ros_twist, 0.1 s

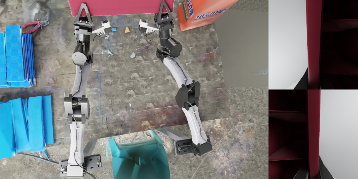R 665 -133 433, 61 24 75, -78 2 63, 13. L 671 172 435, 60 -22 77, 78 -1 -62, 13. Camera 301 108 1053, 6 -13 -99, -13 -98 13

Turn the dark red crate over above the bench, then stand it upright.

right_twist: {linear: {x: 0.000, y: 0.000, z: 0.000}, angular: {x: 0.00, y: 0.00, z: 0.00}}
right_gripper: {position: 0.000}
left_twist: {linear: {x: -0.002, y: 0.003, z: 0.003}, angular: {x: 0.01, y: -0.01, z: 0.02}}
left_gripper: {position: 0.000}
